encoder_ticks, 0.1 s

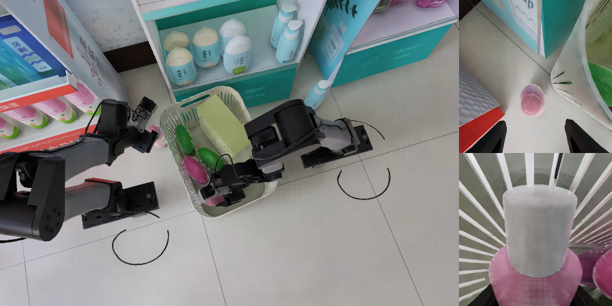R joints 92 131 31 55 -5 -6, -30 58 -95, -10 70 -71, 99 16 1, 62. L joints -24 74 13 1 10 20, 204 205 -13, 37 -35 -86, -71 -70 -3, 64. Camera -153 43 854, 25 -7 -97, -27 -96 0
3093,3534,2404,2668,1996,1974,62,1779,2888,2192,2063,2167,2270,64

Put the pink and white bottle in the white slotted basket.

3094,3528,2399,2658,2011,1975,73,1789,2975,2174,2219,2190,2284,63
